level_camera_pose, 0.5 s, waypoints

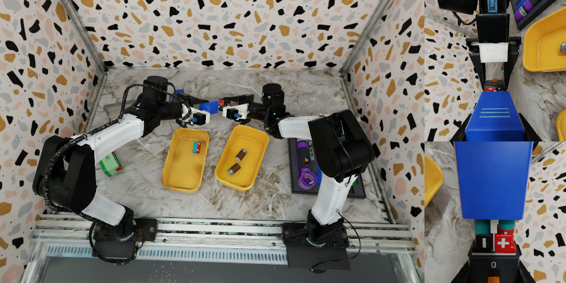R 39 697 555, -85 27 46, 9 -78 62, 44. L -39 640 495, 84 41 36, -11 78 -62, 44. Camera 842, -2 87 50, 100 2 0
R510674389415527546509422562044 L490660374584541536489578438044

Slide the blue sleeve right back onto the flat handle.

R509674388415526546509422562030 L493662377584540537491578438030
